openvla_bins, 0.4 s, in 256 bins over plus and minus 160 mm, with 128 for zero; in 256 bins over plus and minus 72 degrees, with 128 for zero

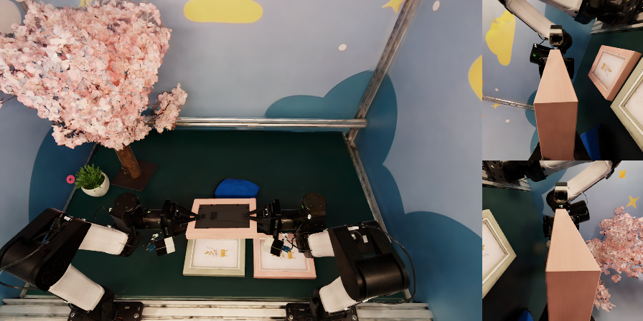R 20 169 755, -100 -2 0, 1 -84 -54, 18. L -131 174 758, 100 3 -1, -2 84 54, 21. Camera 868, 0 -64 -77

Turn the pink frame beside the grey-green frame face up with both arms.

128 128 128 52 127 129 0 128 128 128 52 126 127 0
